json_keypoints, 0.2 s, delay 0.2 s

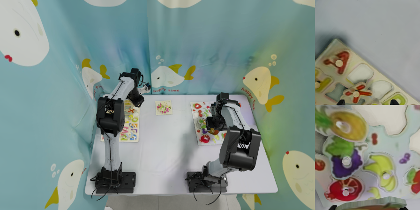R 248 -293 77, -2 -4 -100, -4 -100 4, 59. L 422 145 73, 4 -3 -100, -75 -66 -1, 47. Camera -115 18 930, 52 0 -85, -1 -100 0
{"right": {"points": [250.7, -287.8, 196.8, 249.7, -253.3, 75.2, 246.6, -332.6, 78.6]}, "left": {"points": [416.9, 149.0, 192.4, 396.9, 123.0, 72.2, 447.2, 167.7, 73.0]}}

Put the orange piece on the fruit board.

{"right": {"points": [270.5, -349.9, 173.3, 269.1, -316.5, 53.4, 269.7, -382.8, 53.2]}, "left": {"points": [416.9, 149.0, 192.4, 397.4, 123.5, 72.2, 446.8, 167.3, 73.0]}}
